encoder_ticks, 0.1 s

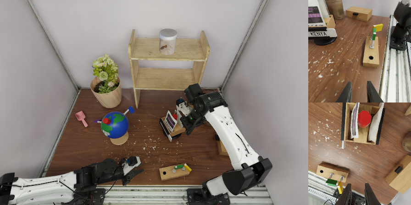R joints 21 84 96 -87 -1 -10, 261 -205 243, 20 9 -98, 50 -87 2, 19. L joints -70 47 14 7 -1 0, 101 26 120, 31 -85 -43, -94 -34 -1, 25. Camera -125 -42 883, 64 0 -77, 0 -100 0
2282,3006,3142,1059,2041,1937,19,1246,2581,2212,2127,2038,2048,25

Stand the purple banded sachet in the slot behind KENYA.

2276,2994,3132,1053,2031,1934,21,1246,2581,2212,2127,2038,2048,26
